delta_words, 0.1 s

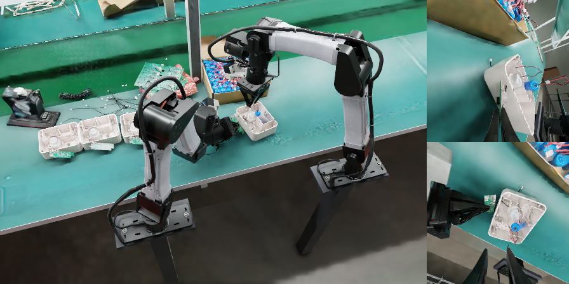R 121 865 760, -5 99 -11, 67 11 74, 23. L 75 968 742, 66 42 62, 61 -78 -13, 2. Camera 1004, 0 82 57, 100 0 0

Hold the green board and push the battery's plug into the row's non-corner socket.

R right 0 tipaway 0 close 1 L up 1 away 1 tipaway 0 close 2
